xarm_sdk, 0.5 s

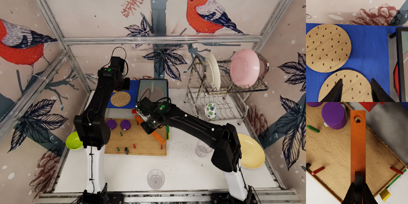R 324 87 142, 28 25 -93, 67 -74 0, 10. L 553 237 223, 55 0 -83, -2 -100 -1, 44. Camera -48 61 797, 64 0 -77, -1 -100 -1
right.set_servo_cartesian([324.1, 86.7, 141.8, 179.8, -21.7, 42.1])
right.set_gripper_position(92)
left.set_servo_cartesian([553.4, 237.1, 223.3, -179.4, -33.6, -1.3])
left.set_gripper_position(411)

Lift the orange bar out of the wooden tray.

right.set_servo_cartesian([324.9, 88.0, 153.5, 180.2, -23.6, 41.9])
right.set_gripper_position(0)
left.set_gripper_position(417)
